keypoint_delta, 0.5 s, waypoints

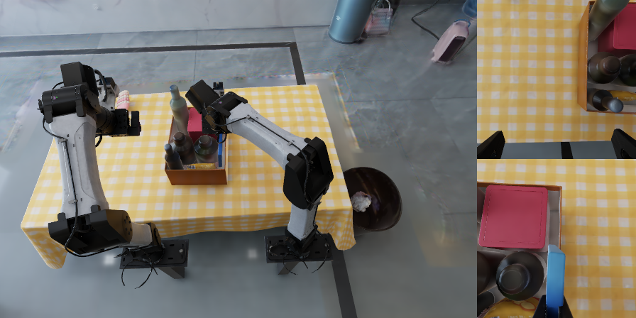R -64 671 544, -3 82 57, 100 2 3, 9. L -332 584 458, -3 89 45, 100 0 5, 95. Camera 893, -1 85 52, 100 1 0

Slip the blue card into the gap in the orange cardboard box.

R483557523531515480512511479 L500500500505500500496500500
